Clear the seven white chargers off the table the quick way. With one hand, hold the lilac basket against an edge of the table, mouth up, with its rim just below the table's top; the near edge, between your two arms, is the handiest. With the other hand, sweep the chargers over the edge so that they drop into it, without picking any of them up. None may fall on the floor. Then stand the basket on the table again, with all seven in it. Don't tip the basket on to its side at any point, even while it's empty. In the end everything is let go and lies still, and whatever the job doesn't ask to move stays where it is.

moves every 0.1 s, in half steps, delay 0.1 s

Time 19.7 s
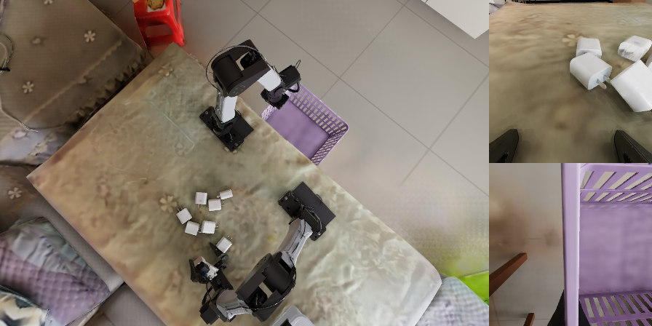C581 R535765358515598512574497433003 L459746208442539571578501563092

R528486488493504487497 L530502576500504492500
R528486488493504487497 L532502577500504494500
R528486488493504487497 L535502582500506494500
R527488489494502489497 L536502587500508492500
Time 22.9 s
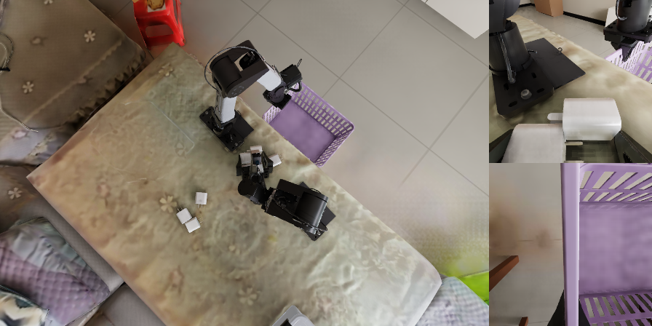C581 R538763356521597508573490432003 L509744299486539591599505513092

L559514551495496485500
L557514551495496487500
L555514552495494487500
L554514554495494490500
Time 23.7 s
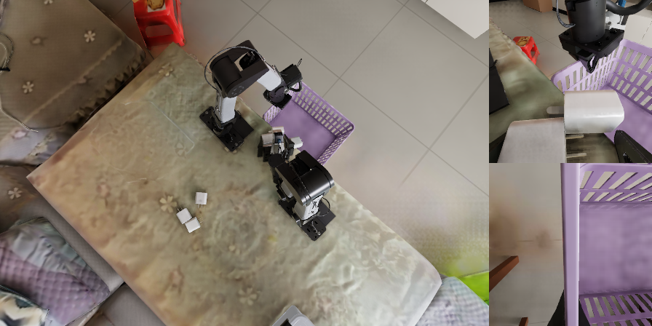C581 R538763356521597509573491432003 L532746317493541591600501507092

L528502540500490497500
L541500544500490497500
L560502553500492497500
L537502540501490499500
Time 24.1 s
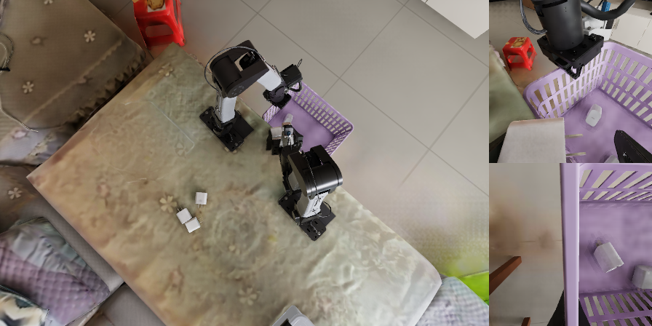C581 R538763357520597510572492432003 L540746323494541591600501507092

L535498539500486500500
L542492540500486500500
L558488544501488499500
L532460527504488496500
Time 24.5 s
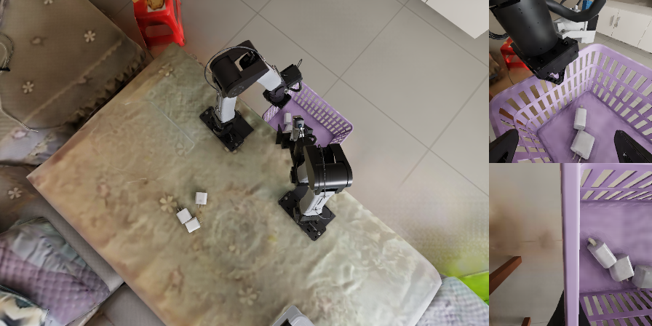C581 R538763357520598510572492431003 L550747328491545589600502509092

L503430517506488497500
L478404506511492497500
L472390506516496498500
L454416490513502498500
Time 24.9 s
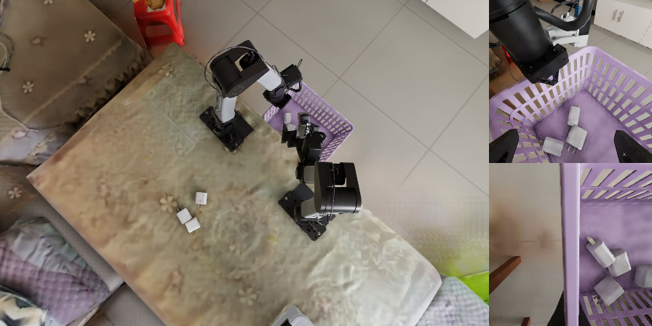C581 R538763356520597509572491431003 L547737326487546588599501514092

L444440478511508500500
L447462466507514501500
L455484455499520501500
L458486455500524503500
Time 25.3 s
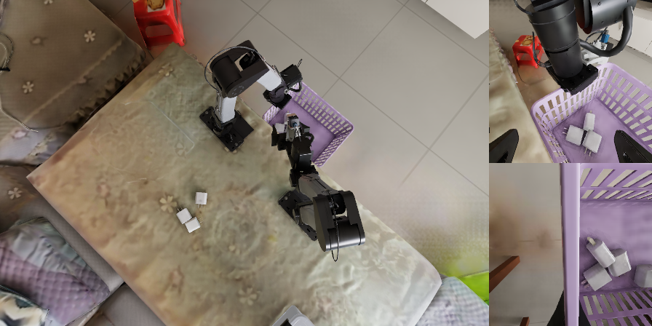C581 R538763356521597509573491432003 L534732320486546588599499516092

L465484461503526503500
L468486458503528503500
L466486454503528503500
L471480464506526505500
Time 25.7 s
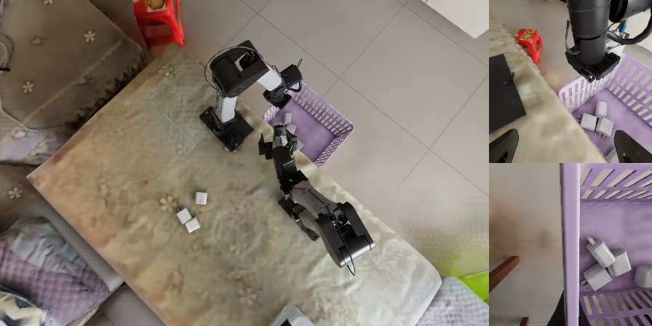C581 R538763356521597509573491432003 L524734310490550586599496513092

L469474468509528508500
L458466469510526510500
L450458472513524512500
L445454473515522514500
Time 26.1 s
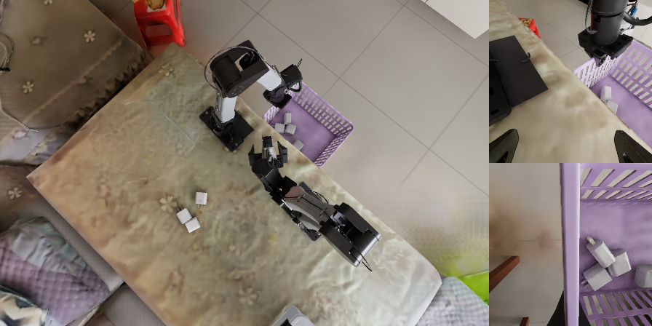C581 R538763356521597509573491432003 L516734301495552585599494510092

L444462469515522514500
L457464481513520515500
L454464479515518517500
L448466470513514515500
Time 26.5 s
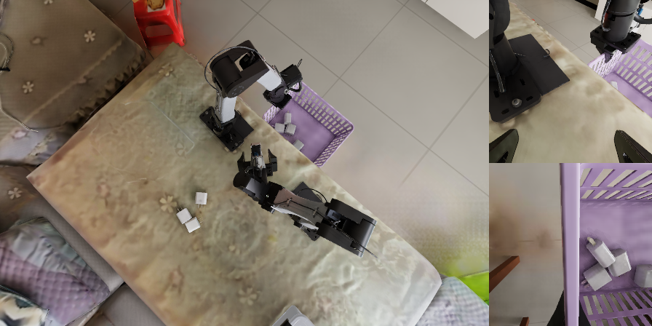C581 R538763356521597509573491432003 L510734296498552585599493507092

L447468472512510517500
L443468471513510521500
L437470465513508518500
L435474464512506517500
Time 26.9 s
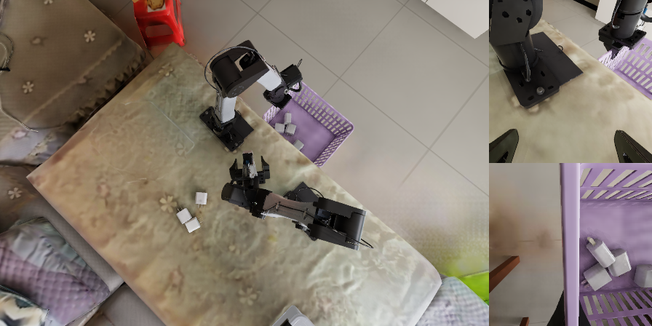C581 R538763356521597509573491432003 L501734288497552585599491509092

L434472462512504519500
L431472457512502519500
L425476451512498519500
L440476465510500521500
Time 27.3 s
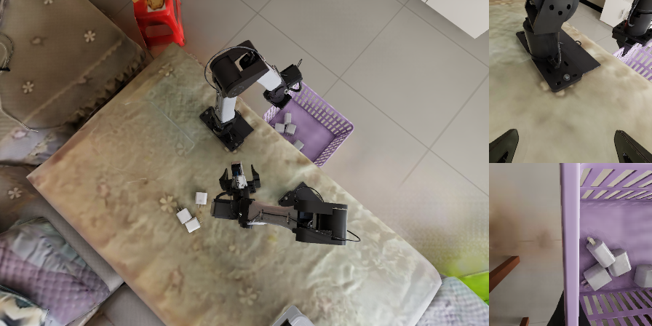C581 R538763356521597509573491432003 L492733279493551586599492512092

L441478463510500518500
L437478457510496515500
L424480447510492515500
L438480461509496517500
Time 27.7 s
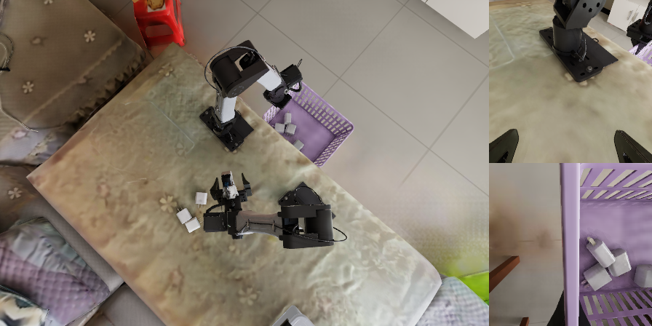C581 R538763356521597509573491432003 L483733271488550586598494517092

L439480459510496515500
L436482454509494514500
L425482443509490514500
L438482458507494513500
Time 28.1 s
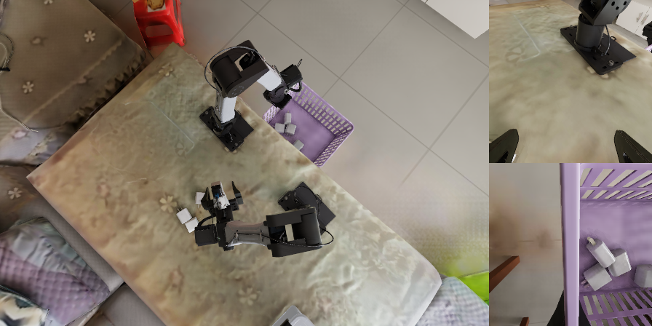C581 R538763356521597509573491432003 L473733262481549585597496523092

L439482456507494513500
L435484452509492511500
L426484441509488511500
L445484459509492511500
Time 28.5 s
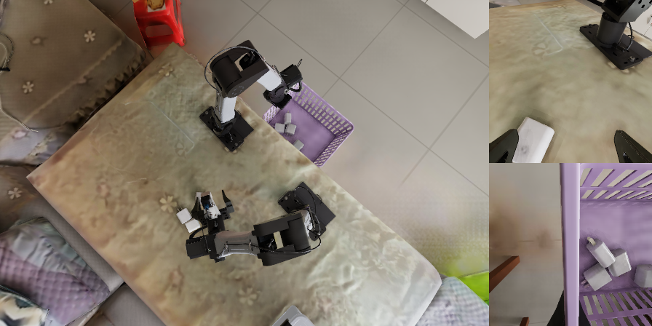C581 R538763356521597509573491432003 L465734255477548584596497528092

L445484459509492511500
L439484454509492508500
L428486443509488508500
L426486438509488511500
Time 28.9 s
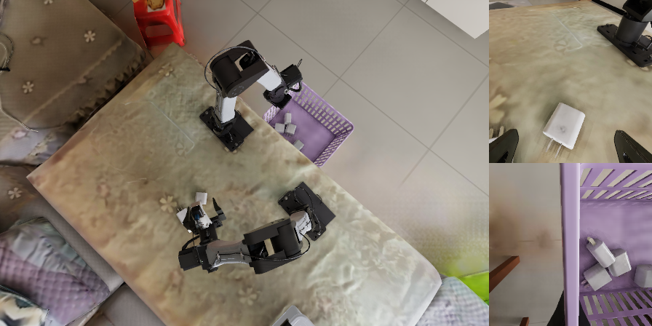C581 R538763356521597509573491432003 L456734246471547583594498535092

L428486440509488508500
L433486442509488508500
L432488441509488508500
L430488440509486505500
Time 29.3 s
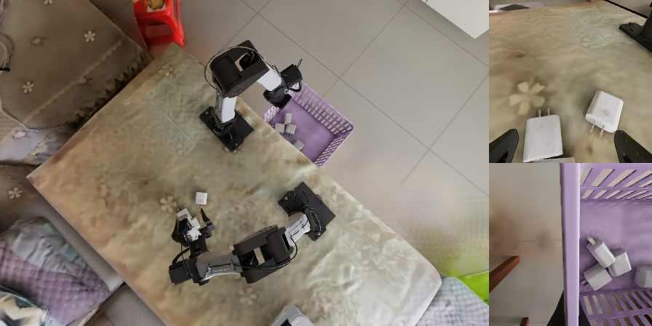C581 R538763356521597509573491432003 L447734237465546581592500540092

L438488447510486504500
L439488445511486503500
L438488447511488503500
L442488448510488504500
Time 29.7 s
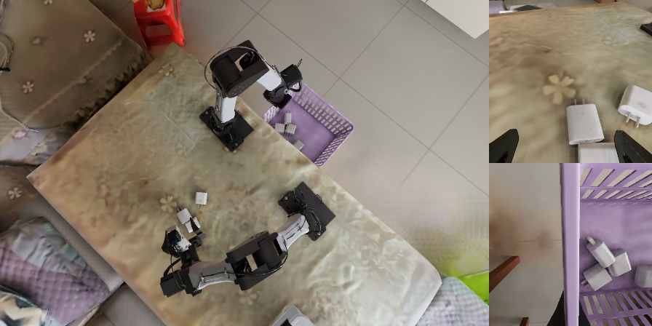C581 R538763356521597509573491432003 L437735228459546579589501546092

L451488456510490504500
L459488464511492503500
L464488468511492503500
L471490473509494503500
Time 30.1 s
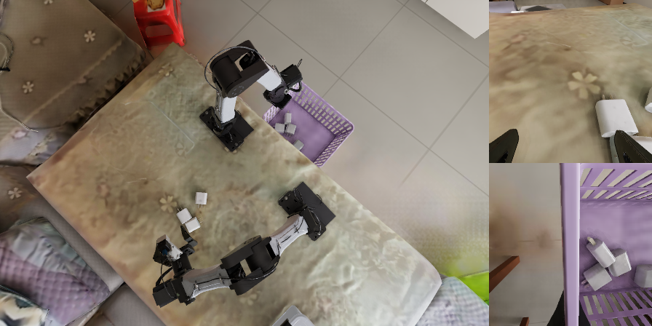C581 R538763356521597509573491432003 L431735222455545577586500550092

L474488475509494503500
L475488479507496504500
L478490479509496503500
L480492481509496503500
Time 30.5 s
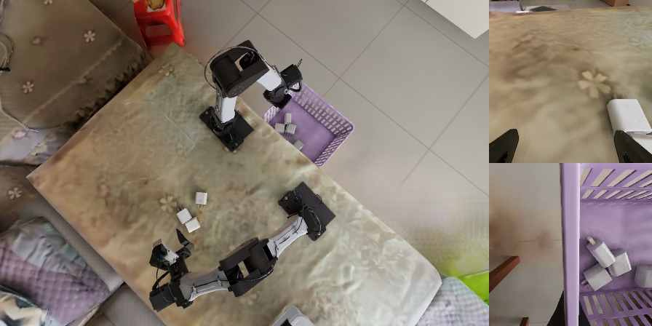C581 R538763356521597509573491432003 L428735219453545576585500552092

L481492482509496503500
L484490485509496503500
L485490486507498504500
L487490488507498504500
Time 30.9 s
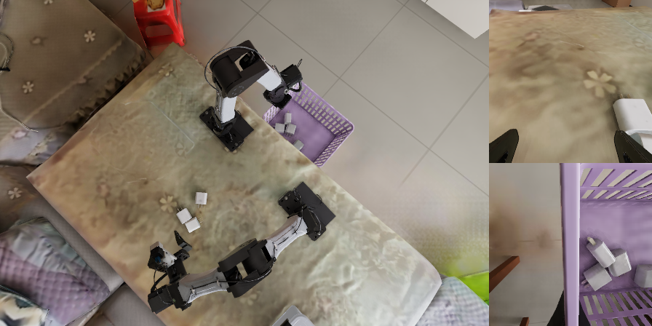C581 R538763356521597509573491432003 L426735218452544576584499554092

L490490490507498504500
L491490492507500504500
L491490492507500504500
L491490492506500505500
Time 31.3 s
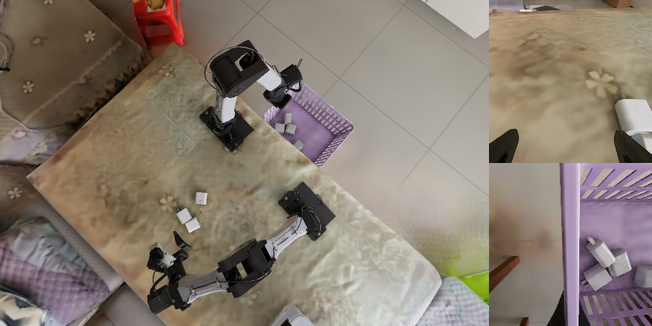C581 R538763356521597509573491432003 L426735218452544576584498554092

L493492493506500505500
L493492493507500504500
L493492493507500504500
L493492493507500504500
L493490493506500505500
L493490493506500505500
L493490493506500505500
L493490493506500505500
R500500500499500499497 L494490495506502505500
R500500500497500497497 L497492497507504504500
L501496501507514507500
L504504507505524510500
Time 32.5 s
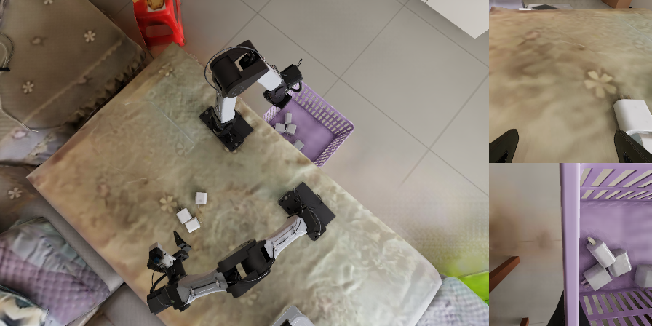C581 R539763356521597509572491432003 L427735219456545578585493553092

L502520507503528517500
L497534506499526524500
L495548506498520526500
R498500496 L496556507499512521500
